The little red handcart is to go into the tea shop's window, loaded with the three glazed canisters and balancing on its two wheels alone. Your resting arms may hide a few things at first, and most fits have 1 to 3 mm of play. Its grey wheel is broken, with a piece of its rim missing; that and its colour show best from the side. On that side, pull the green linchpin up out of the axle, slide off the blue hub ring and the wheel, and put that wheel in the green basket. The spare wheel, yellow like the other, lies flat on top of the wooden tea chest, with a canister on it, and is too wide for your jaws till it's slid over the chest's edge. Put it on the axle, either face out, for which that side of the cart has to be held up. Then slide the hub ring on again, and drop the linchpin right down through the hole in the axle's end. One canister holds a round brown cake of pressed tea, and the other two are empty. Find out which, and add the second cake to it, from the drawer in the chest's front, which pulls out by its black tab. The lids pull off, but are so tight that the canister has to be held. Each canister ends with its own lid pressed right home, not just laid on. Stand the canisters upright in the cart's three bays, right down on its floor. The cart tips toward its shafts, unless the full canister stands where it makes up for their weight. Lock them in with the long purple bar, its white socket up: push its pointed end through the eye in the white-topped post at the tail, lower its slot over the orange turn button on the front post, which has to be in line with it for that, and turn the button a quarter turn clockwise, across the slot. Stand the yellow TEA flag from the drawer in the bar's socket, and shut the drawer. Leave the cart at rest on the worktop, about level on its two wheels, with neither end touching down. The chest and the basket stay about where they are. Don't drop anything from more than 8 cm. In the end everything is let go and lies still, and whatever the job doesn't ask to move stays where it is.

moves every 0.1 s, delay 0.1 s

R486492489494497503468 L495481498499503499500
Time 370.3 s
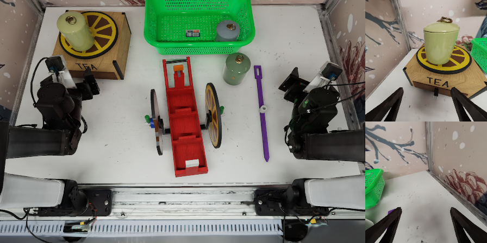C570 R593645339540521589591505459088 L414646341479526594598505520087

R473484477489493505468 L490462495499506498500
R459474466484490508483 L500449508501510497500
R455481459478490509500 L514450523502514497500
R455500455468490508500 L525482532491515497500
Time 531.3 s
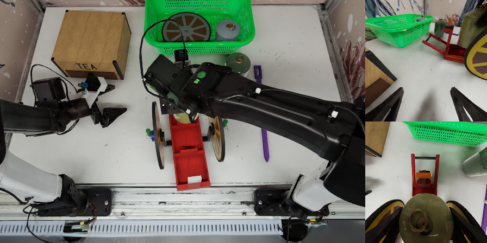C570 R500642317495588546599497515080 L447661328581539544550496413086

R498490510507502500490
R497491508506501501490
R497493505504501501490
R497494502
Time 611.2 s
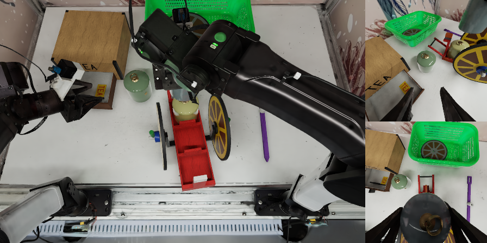C570 R499615319493583556599499515081 L437637320567555550562496422047

R520513447498501498490
R520519461500502499490
R517520473501502501490
R510520485504503503490
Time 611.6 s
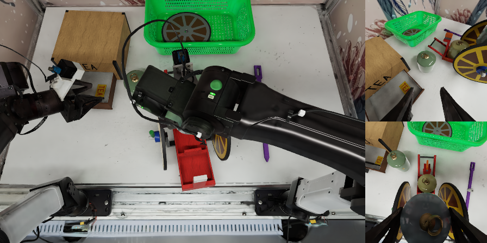C570 R502623302496587549598494519081 L437637320567555550562496422047

R505521492505503505490
R502518496506502506490
R501515498506502506490
R500502501506502507490
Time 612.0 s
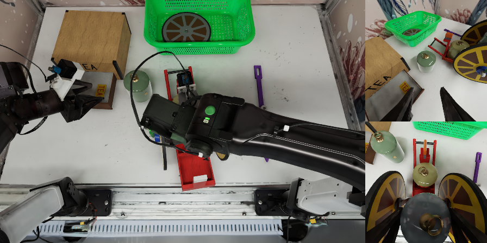C570 R504636298498588548598492518081 L437637320567555550562496422047

R499491502507502507490
R499484503507502506490
R502484502506501505490
R505485501505501503490
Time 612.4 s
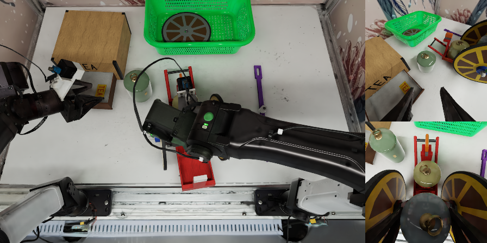C570 R503639298496587549598495518081 L437637320567555550562496422047

R506485501505501503490
R505487501505501502490
R505493502504501500490
R504500501
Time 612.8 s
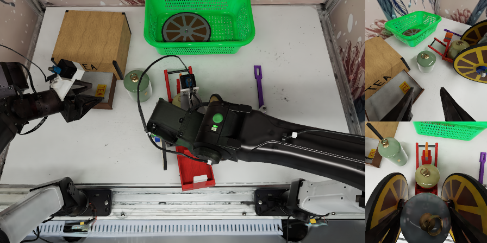C570 R503635298492586551598498517081 L437637320567555550562496422047

R503503501
R502503500
hold
hold
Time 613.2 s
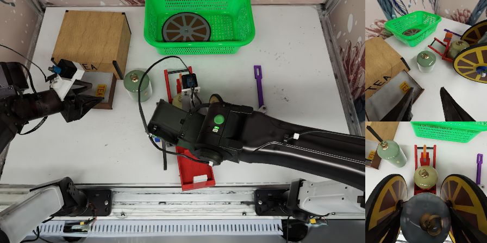C570 R504634298493584553599497517081 L437637320567555550562496422047

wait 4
R498502501
R497503502498501499490
R497503502
R497503502
R497505502
R496509501
R496514501
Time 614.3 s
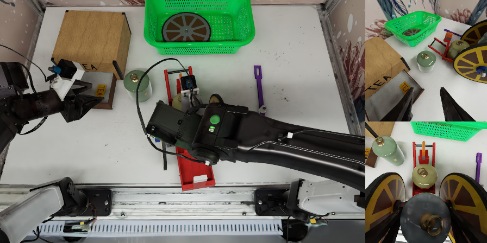C570 R505636298496585552599495516081 L437637320567555550562496422047

R497519500
R496519500
R494519500
R494520499
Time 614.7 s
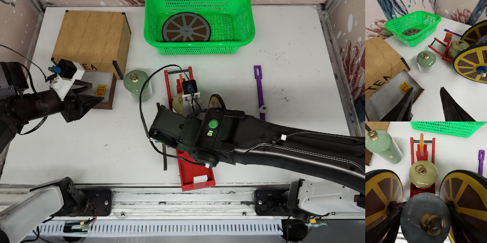C570 R506641297496585552599494516081 L437637320567555550562496422047

R493520499
R493520499
R492519499
R493518498
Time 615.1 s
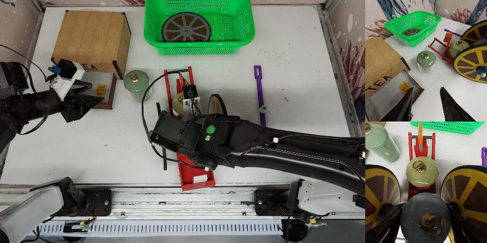C570 R506645298496584554599494515081 L437637320567555550562496422047

R495519496497499502490
R498519492494499500490
R499520490493499499490
R499520489491498499490
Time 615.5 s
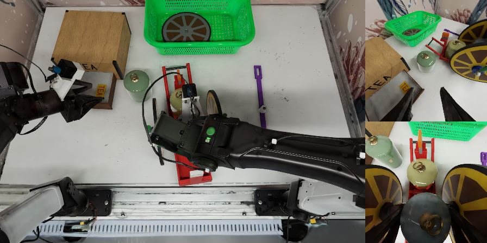C570 R504645300495581559599496514081 L437637320567555550562496422047

R499520489491498499490
R499520489491498499490
R500520489491498499490
R499513490492498499490
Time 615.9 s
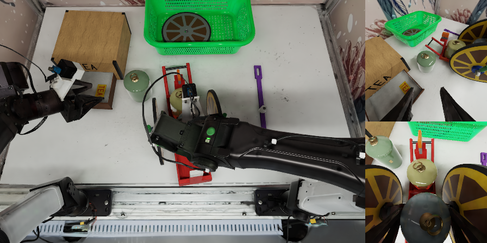C570 R504645300495580559599496514081 L437637320567555550562496422047

R500506492493499499490
R500499494494499499490
R499492495495499499490
R499485497496499499490
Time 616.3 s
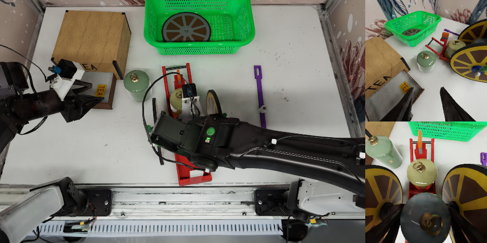C570 R504645300495581559599496514081 L437637320567555550562496422047

R498478501
R496472504500500501490
R495469506
R497474503499500502490
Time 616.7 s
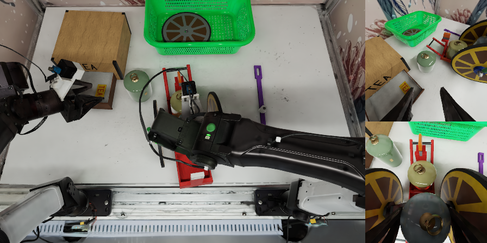C570 R505641299496582557599495515081 L437637320567555550562496422047

R497479499496499501490
R498484496494499501490
R498487498495499501490
R497489500497499502490
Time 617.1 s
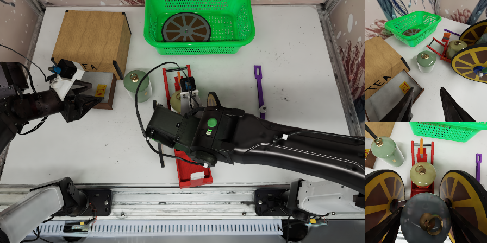C570 R504637298496584554599494516081 L437637320567555550562496422047

R497491502
R496490503
R496490503
R496490504
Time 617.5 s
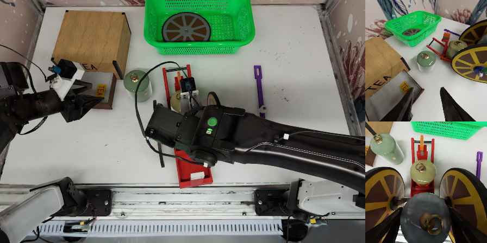C570 R505637297496585552599494516081 L437637320567555550562496422047

R496490503
R497492503
R499495502
R500498501
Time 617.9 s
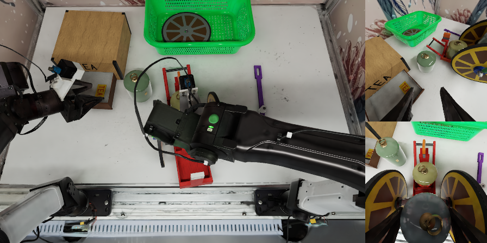C570 R503635298495585552599496516081 L437637320567555550562496422047

hold
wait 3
R496498505501501501490
R493497510
R493498509
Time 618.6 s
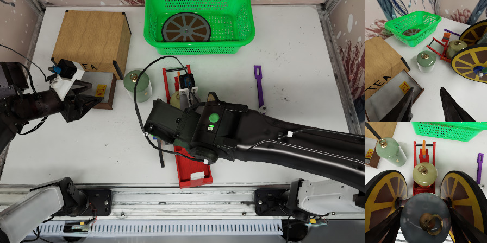C570 R503634298494585552599497516081 L437637320567555550562496422047

R495502506
R497512501
R498519499
R498524499
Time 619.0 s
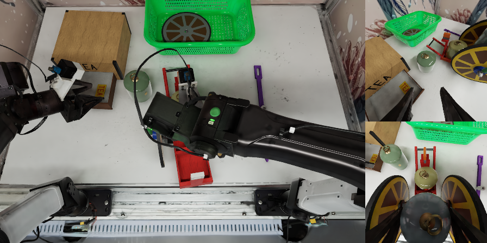C570 R502633300493584553599498516081 L437637320567555550562496422047

R499529498
R499531498
R498530498
R498530498
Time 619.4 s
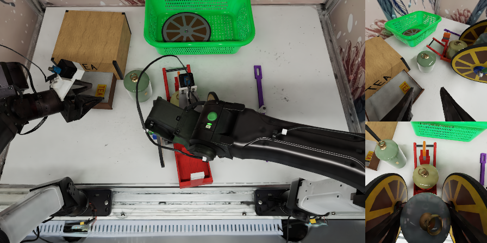C570 R503638300494585553599498516081 L437637320567555550562496422047

R498530498
R498530498
R498530497
R498524497
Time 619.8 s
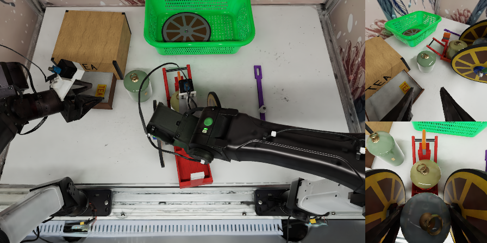C570 R503644300494585553599497516081 L437637320567555550562496422047

R499518497
R498513498
R500512497
R500512497
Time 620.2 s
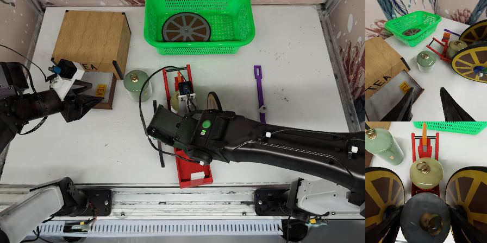C570 R502646300493585553599498516081 L437637320567555550562496422047

R500512497
R500511497
R501507498
R501503499
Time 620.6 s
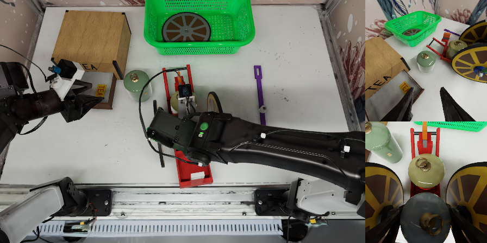C570 R502649299494585552599497516081 L437637320567555550562496422047

hold
hold
hold
hold
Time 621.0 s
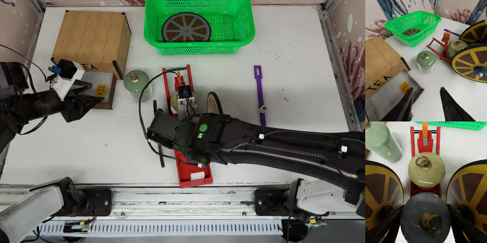C570 R502649299494585552599497516081 L437637320567555550562496422047

hold
R501499500501501500514
R501499500501501500508
R501499500501501500506
hold
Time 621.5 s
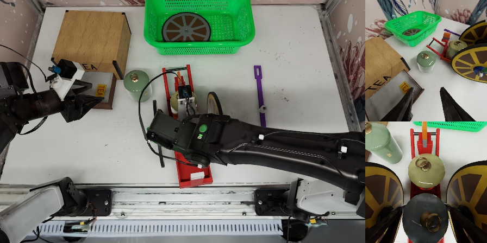C570 R502649300494584554599497515087 L437637320567555550562496422047

R502501498
R501501498
R501501498
R501501498
R502486496
R502470494
R500453496
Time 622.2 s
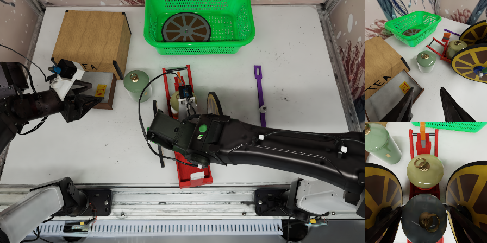C570 R502649300495584554599497514087 L437637320567555550562496422047

R499441498
R501435505
R505434510
R497442522497493496500
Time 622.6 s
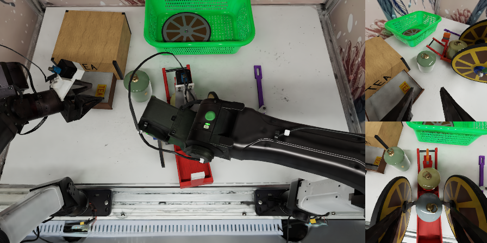C570 R500629300491583555599501514087 L437637320567555550562496422047

R490453532496486494500
R476483542495476490500
R464504544494467489500
R454522543494461490500
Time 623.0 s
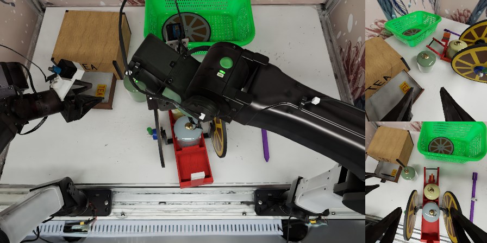C570 R495612312486582555597502523087 L437637320567555550562496422047

R447528543494459493500
R445537538496461497500
R445543534497463500500
R450550527498467501500
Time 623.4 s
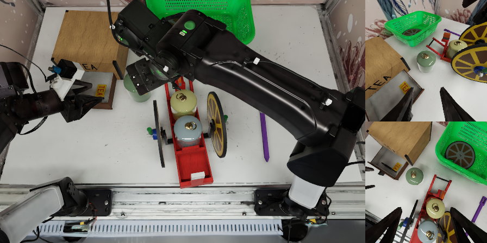C570 R483622325478588543585495553087 L437637320567555550562496422047

R451550526499471503500
R456542523500476504500
R461534522500480505500
R471517517501486506500
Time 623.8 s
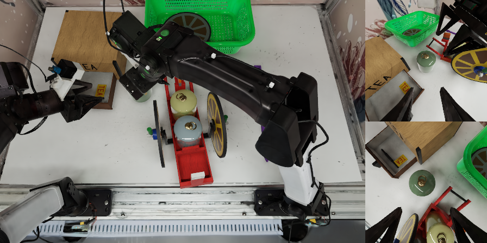C570 R472639331472590533569495572087 L437637320567555550562496422047

R480505512501491506500
R488499508501494506500
R490498507501496505500
R491499507500496504500
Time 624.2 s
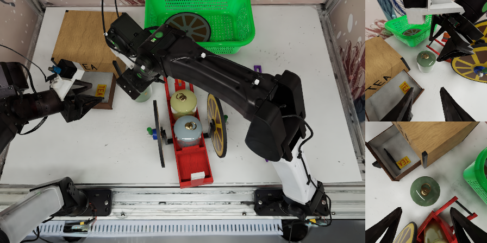C570 R468642333468590531563496577087 L437637320567555550562496422047

R493500506500497504500
R494500506500498503500
R496503504
R497505501
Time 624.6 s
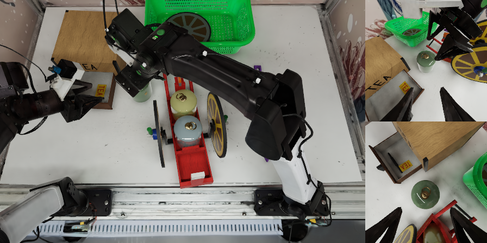C570 R467641335464588531562497579087 L437637320567555550562496422047

R498504500
hold
hold
hold
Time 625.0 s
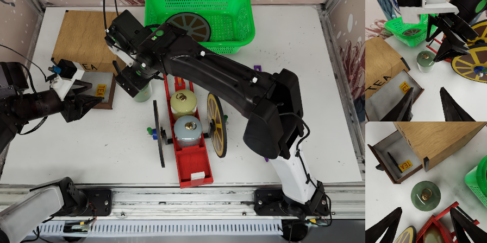C570 R466642335464588530561498579087 L437637320567555550562496422047

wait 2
R497509503
R493518506
R493519506
R494522506
R494518506
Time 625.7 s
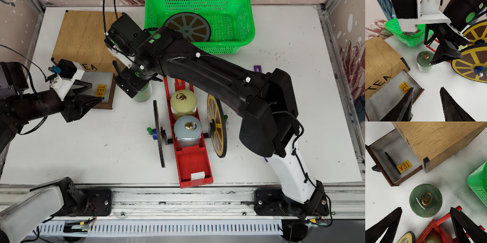C570 R465647336464589530561498579087 L437637320567555550562496422047

R494514506
R494513506
R495512505
R496510505
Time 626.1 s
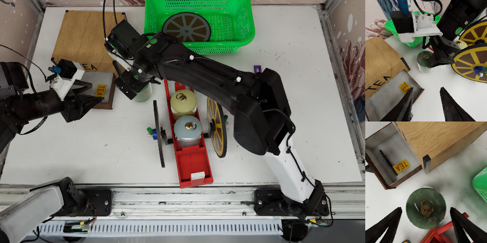C570 R463652338464589530561498579087 L437637320567555550562496422047

R497509505
R497508505
R497509505
R498507504
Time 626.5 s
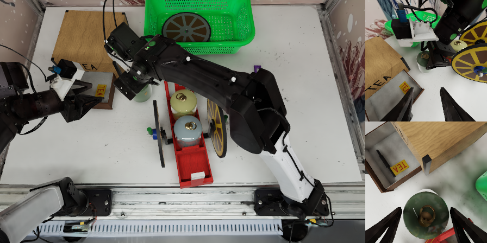C570 R462654339464588530561498579087 L437637320567555550562496422047

R499505502
R500503501
hold
hold
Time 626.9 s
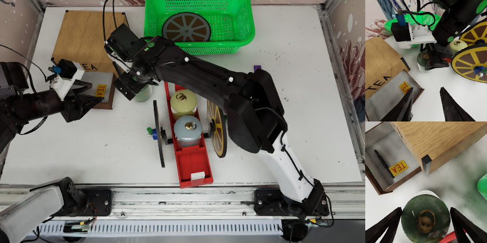C570 R461655339464588530561498579087 L437637320567555550562496422047

hold
R501502501
R501502501
R501502501
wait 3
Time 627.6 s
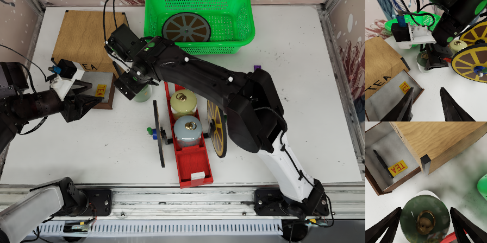C570 R461656339464588530561498579087 L437637320567555550562496422047

hold
hold
R500499500500500500484
R500499500500500500484
R500499500500500500490
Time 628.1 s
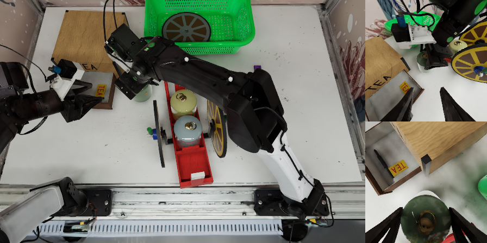C570 R461656339464588530561498579081 L437637320567555550562496422047

R500499500500500500491
R501499500500500500491
R501482498
R501465497500501501490
R503444488500506503490
R504426479502511506490
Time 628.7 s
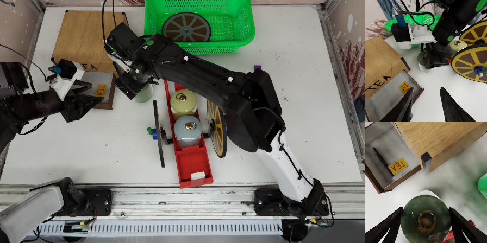C570 R462654339466590528561498579081 L437637320567555550562496422047

R506413472503516509490
R505397464504518512490
R503384460506519515490
R504380462507520517490
